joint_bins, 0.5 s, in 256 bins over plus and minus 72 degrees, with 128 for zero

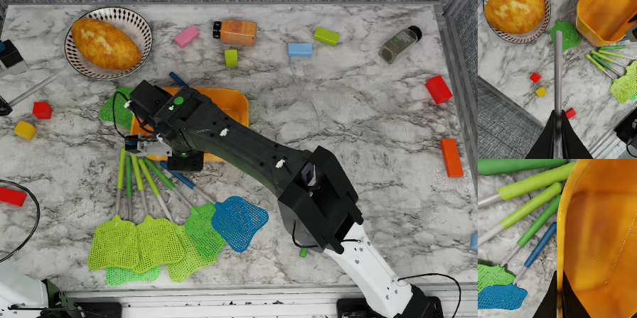R joints 51 139 125 -69 4 -37, 320 84 53, 12 5 -99, 99 -3 12, 4. L joints 24 108 105 -82 19 73, 362 402 194, 20 -26 -94, -77 -64 1, 8. Camera 6 -4 850, 36 -2 -93, -2 -100 2

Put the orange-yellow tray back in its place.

126 128 139 117 128 126 0 128 128 128 128 128 128 0
